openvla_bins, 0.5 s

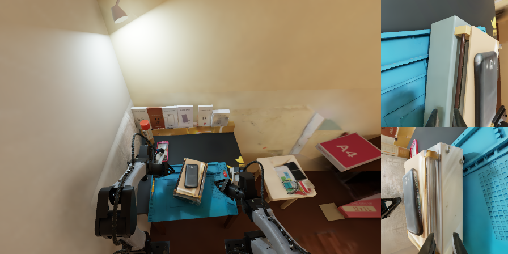R 135 287 802, -60 -3 80, 60 64 48, 20. L -99 239 855, 67 28 68, 73 -37 -57, 17. Camera 899, -1 -69 -73

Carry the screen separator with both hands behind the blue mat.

117 136 138 128 119 139 52 129 128 128 128 129 126 45
